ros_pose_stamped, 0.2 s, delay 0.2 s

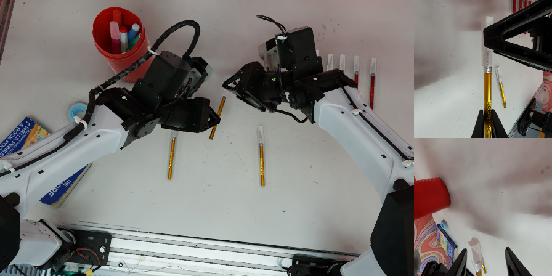R 379 -34 74, 14 66 -74, -20 -71 -68, 43. L 304 5 81, 11 -68 -72, -15 -73 67, 7. Camera 140 4 746, 18 2 -98, 11 -99 0
right_pose: {position: {x: 0.3795, y: -0.0341, z: 0.0738}, orientation: {x: -0.924, y: 0.120, z: -0.028, w: 0.362}}
right_gripper: {position: 0.0433}
left_pose: {position: {x: 0.3038, y: 0.0055, z: 0.0814}, orientation: {x: 0.926, y: -0.047, z: 0.080, w: 0.365}}
left_gripper: {position: 0.0070}

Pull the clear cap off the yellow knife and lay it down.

right_pose: {position: {x: 0.3860, y: -0.0218, z: 0.0718}, orientation: {x: -0.918, y: 0.121, z: -0.034, w: 0.377}}
right_gripper: {position: 0.0439}
left_pose: {position: {x: 0.3082, y: 0.0005, z: 0.0879}, orientation: {x: 0.917, y: -0.055, z: 0.083, w: 0.387}}
left_gripper: {position: 0.0000}
